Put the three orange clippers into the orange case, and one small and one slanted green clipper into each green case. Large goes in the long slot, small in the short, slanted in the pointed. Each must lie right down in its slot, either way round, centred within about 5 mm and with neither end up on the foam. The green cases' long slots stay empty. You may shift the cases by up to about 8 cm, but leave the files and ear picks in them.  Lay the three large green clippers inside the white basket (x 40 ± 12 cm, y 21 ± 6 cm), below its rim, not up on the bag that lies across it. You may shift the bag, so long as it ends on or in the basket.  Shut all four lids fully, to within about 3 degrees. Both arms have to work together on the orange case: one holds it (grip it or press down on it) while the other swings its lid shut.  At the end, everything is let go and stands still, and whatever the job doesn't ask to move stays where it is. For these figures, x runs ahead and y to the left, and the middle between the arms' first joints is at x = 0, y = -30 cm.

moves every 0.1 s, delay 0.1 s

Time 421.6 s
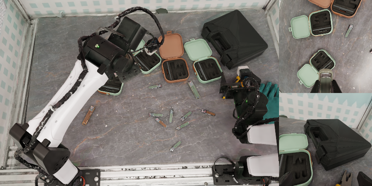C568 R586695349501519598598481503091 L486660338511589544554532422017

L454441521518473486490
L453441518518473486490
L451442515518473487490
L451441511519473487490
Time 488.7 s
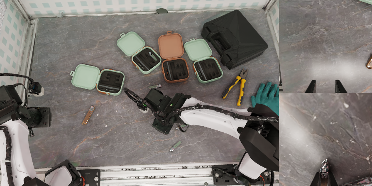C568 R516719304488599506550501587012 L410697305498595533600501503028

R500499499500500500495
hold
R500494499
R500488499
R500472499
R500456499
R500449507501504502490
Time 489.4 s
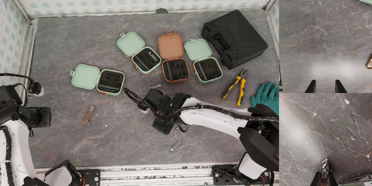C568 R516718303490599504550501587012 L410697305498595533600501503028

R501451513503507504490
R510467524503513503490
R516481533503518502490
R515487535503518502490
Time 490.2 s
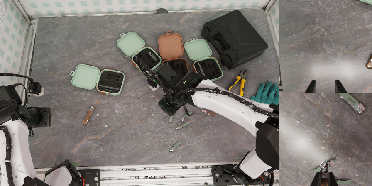C568 R521705318486599510567502574012 L410697305498595533600501503028

R507494538505514502490
R507492542506515503490
R509491550507517503490
R507492542506514502490
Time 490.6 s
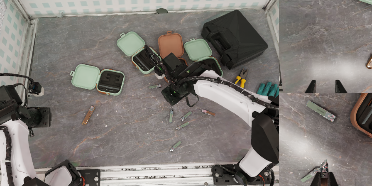C568 R526706330487598514579501562012 L410697305498595533600501503028

R507493540506514502490
R508493542506515502490
R511493549507518503490
R510493542507515502490
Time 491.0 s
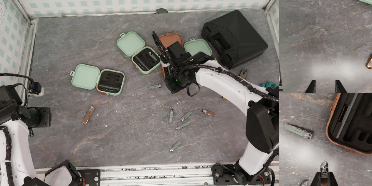C568 R529706341488598518586501551012 L410697305498595533600501503028

R510496541507515502490
R508498539506515502490
R507499541507515502490
R509499539507515501490
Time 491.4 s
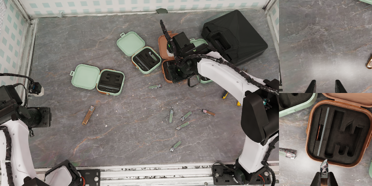C568 R532707351489597522592502538012 L410697305498595533600501503028

R506496528506511501490
R503497524506510501490
R502499522506509501490
R503501522506509501490
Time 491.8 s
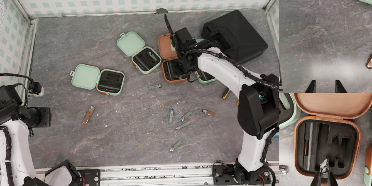C568 R534709357490596524595502530012 L410697305498595533600501503028

R503501522506509501490
R503500521506509501490
R502500520506508500490
R502498518505507500490
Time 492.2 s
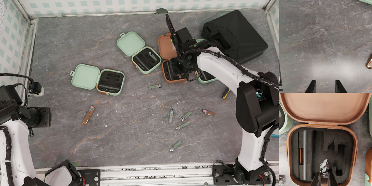C568 R535712360491596526597502524012 L410697305498595533600501503028

R501499516505505500490
R501499515505505500490
R501498514505504500490
R501498513504504500490
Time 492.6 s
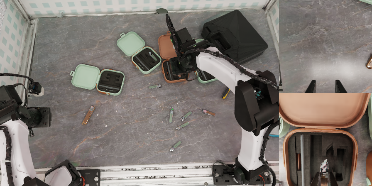C568 R535713361491596527598503522012 L410697305498595533600501503028

R502498511504503499490
R502498510503503499490
R502497510503503499490
R502497510503503499490
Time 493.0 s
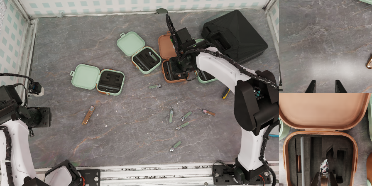C568 R535713361491596528598503521012 L410697305498595533600501503028

R501496509503503500490
R500495508503502500490
R500496505
R499497503
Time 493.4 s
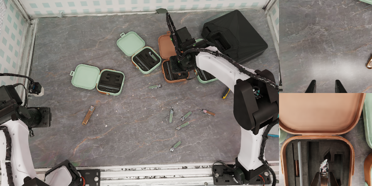C568 R535713363493595530598502519012 L410697305498595533600501503028

hold
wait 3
R502503500
R504505501500501500490
R505506502
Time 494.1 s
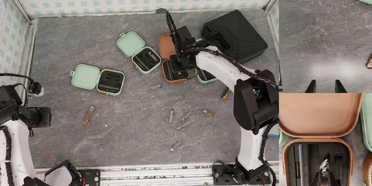C568 R535712364493595531598502519012 L410697305498595533600501503028

R504510501
R503513499
R502514497
R503513495
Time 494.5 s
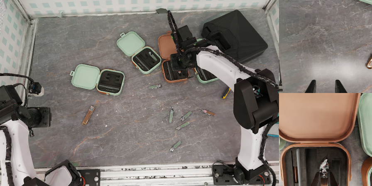C568 R536713366492594533598502518012 L410697305498595533600501503028

R503511494
R503509494
R503509494
R503509493
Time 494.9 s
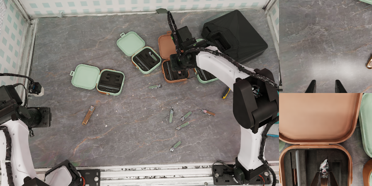C568 R536714366492594533598502518012 L410697305498595533600501503028

R503507494
R502505496
R501505496
R501504496
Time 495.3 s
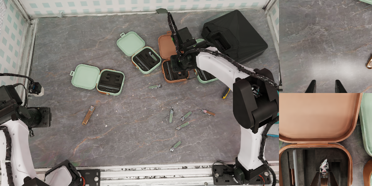C568 R536715366492594532598502517012 L410697305498595533600501503028

R501504496
R501504496
R501504496
R500501498
R498497501
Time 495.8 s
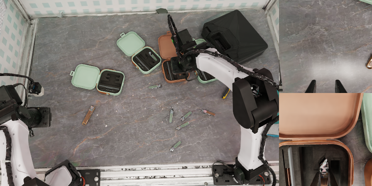C568 R537717364493595531598501517012 L410697305498595533600501503028

R498496501
R498496502
R499497502
R498496502
R498496502
R498496502
R498496503
R498497503
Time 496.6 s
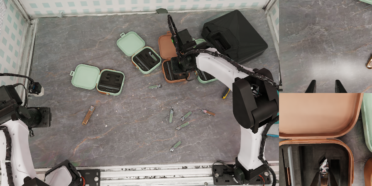C568 R537717364494595530598501517012 L410697305498595533600501503028

R499498502
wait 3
R499500498499500500490
R499500496498500500490
R499500494497500501490
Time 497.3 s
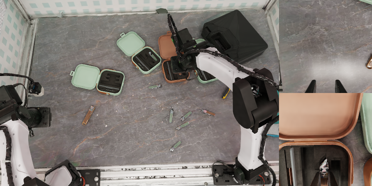C568 R537716365493595531598501517012 L410697305498595533600501503028

R500500493496500501490
R500500492496500501490
R500500492496500500490
R500500494
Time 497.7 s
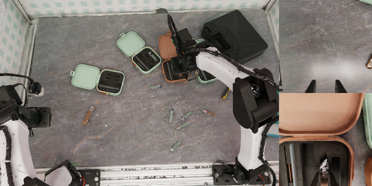C568 R537716363493596528598502518012 L410697305498595533600501503028

R500499496
R500500497498500500514
R500500497499500500505
R500500498
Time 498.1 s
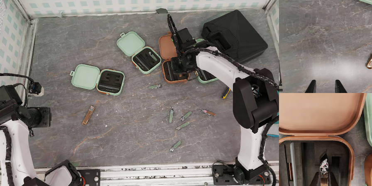C568 R537716362493596527598502518017 L410697305498595533600501503028

hold
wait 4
R500496499
R500491499
R500478499
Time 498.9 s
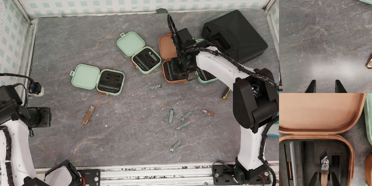C568 R537716362493596526598502518017 L410697305498595533600501503028

R500465500500499501500
R503462495500493500507
R506465487499488499507
R513474474497481497510
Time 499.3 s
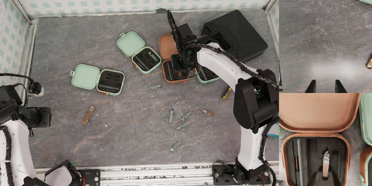C568 R536711362493597524598502518019 L410697305498595533600501503028

R518482467497476496507
R523489460496474495508
R524494457495472495505
R522495458496471495500
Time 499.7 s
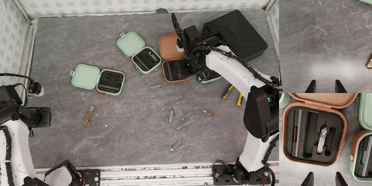C568 R542706352493598518592499539032 L410697305498595533600501503028

R521495458496471496500
R521495458496470496500
R522495458496470496500
R522495458496470496500
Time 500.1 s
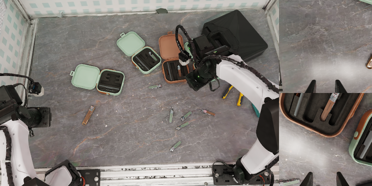C568 R549706339494599512579498561033 L410697305498595533600501503028

R522496457495470496500
R522499456495470496500
R522503455495470496500
R521511457494471496500
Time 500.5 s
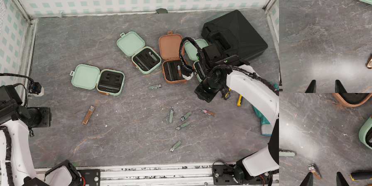C568 R555705329495600507562498578033 L410697305498595533600501503028

R518515463494472496500
R513513474496478497500
R509515483497483498500
R507515489499487499500
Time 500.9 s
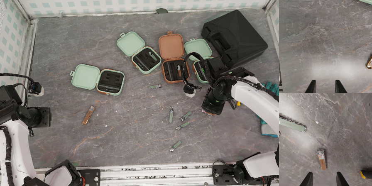C568 R561710317499600499540502592033 L410697305498595533600501503028

R506516492500489499500
R505511495501492500500
R504510498501495500500
R503509499501497500500
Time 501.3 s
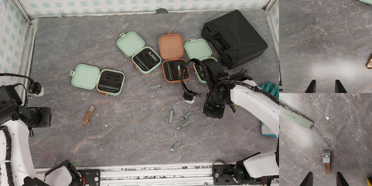C568 R562714314499600498531502595033 L410697305498595533600501503028

R503511498
R503512498
R503512497
R504513496
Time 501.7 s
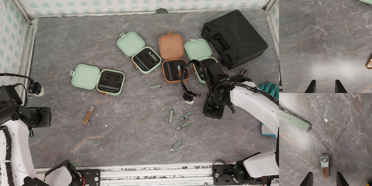C568 R562716315499600499531501595033 L410697305498595533600501503028

R504513496
R504510496
R504507497
R503505496
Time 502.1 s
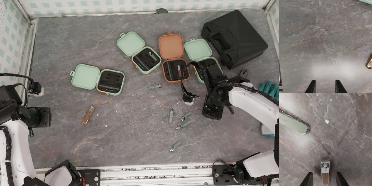C568 R562718315499600499530501595033 L410697305498595533600501503028

R504504495
R504504495
R504505495
R504504495
